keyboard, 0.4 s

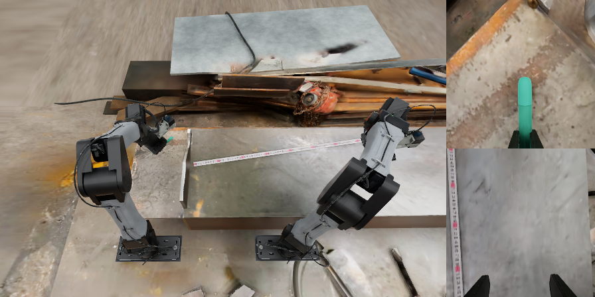R 521 695 365, 53 85 3, 4 1 -100, 53. L -237 839 487, 26 91 32, 73 2 -68, 10. Camera 871, 1 87 49, 100 -1 0

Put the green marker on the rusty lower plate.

L> f11 x10
